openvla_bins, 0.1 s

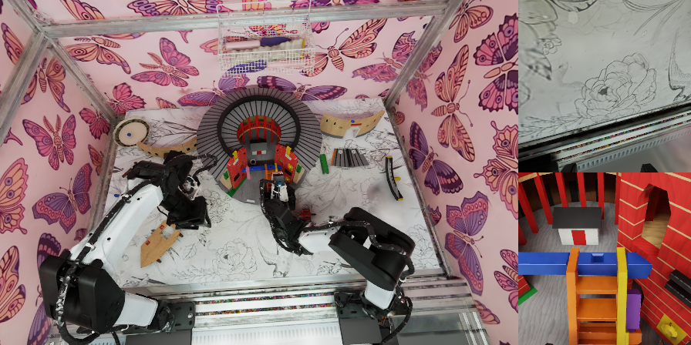R 54 43 865, -10 -67 74, 99 -10 4, 58. L -161 148 735, 35 59 73, 94 -24 -26, 35. Camera 869, -1 -44 -90

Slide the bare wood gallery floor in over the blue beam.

128 128 128 128 128 128 160 120 129 133 125 130 141 98
